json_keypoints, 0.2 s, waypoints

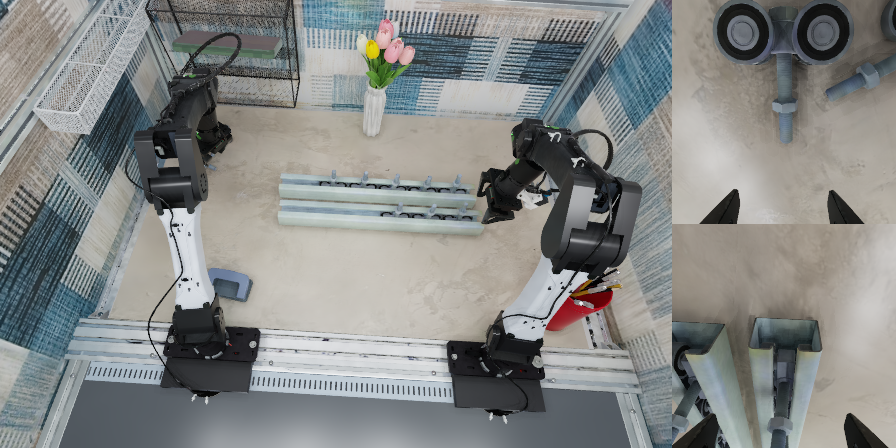R 344 -305 92, 2 21 -98, -100 -2 -3, 74. L 465 391 82, 8 15 -99, 88 -48 0, 51. Camera -191 41 877, 51 1 -86, 6 -100 2
{"right": {"points": [341.3, -329.6, 209.6, 390.8, -303.8, 93.5, 296.8, -305.8, 91.0]}, "left": {"points": [455.0, 373.2, 200.0, 495.7, 373.7, 81.7, 433.5, 407.8, 81.7]}}

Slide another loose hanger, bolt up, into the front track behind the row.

{"right": {"points": [344.1, -329.8, 198.4, 390.3, -299.7, 81.8, 295.9, -299.7, 82.7]}, "left": {"points": [456.1, 374.3, 205.4, 498.4, 378.0, 87.8, 436.9, 412.3, 87.9]}}
